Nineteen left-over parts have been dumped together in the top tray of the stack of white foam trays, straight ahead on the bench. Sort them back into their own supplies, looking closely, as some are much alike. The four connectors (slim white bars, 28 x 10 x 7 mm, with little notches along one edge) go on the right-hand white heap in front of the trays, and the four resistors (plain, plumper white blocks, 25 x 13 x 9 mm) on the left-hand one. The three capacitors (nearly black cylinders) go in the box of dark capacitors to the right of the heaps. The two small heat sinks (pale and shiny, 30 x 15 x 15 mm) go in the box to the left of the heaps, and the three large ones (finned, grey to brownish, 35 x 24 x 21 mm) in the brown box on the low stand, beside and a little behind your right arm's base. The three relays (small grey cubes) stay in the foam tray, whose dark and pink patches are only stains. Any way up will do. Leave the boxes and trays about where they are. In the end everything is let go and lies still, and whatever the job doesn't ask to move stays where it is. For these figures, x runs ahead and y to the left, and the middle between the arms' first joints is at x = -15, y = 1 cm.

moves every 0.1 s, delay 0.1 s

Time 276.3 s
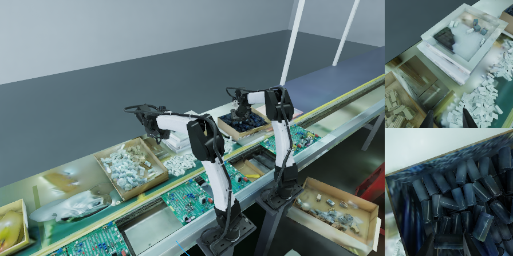C534 R566686538487586549598503521033 L465660470512567573599500484033

hold
R500499500500500501514
R500499500500500501513
R499499500500500501507
hold
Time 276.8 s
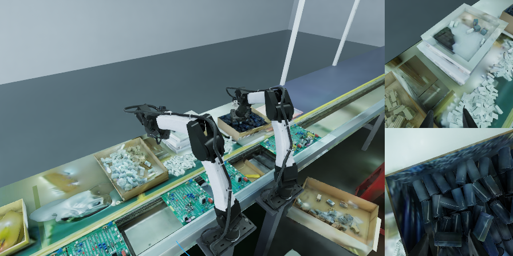C534 R566686538487586549598503521045 L465660470512567573599500484033

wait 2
R499487500
R497476500
R479460501504494501500
R462449501508489501500
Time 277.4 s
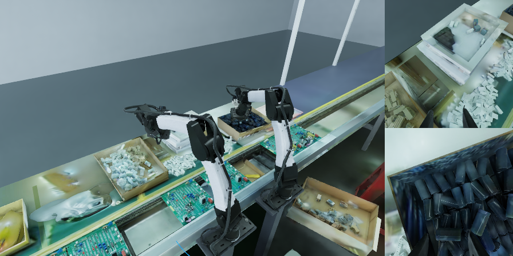C534 R566681538487587547598503521045 L465660470512567573599500484033

R437458499512481502500
R421470498515475503500
R416482496516472504500
R415489495516472504500
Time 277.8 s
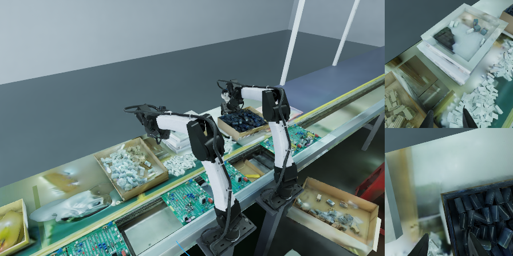C534 R543671539473578556591503540045 L465660470512567573599500484033

R416497495514472504500
R416505494512472503500
R416507494511473503500
R415504494512475503500
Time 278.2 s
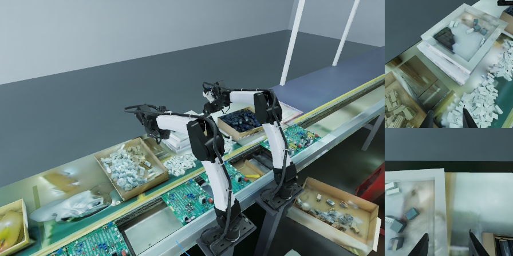C534 R516670540453567558577499563045 L465660470512567573599500484033

R420502493510478503500
R425503493507481502500
R441509494504486501500
R455515495502490500500
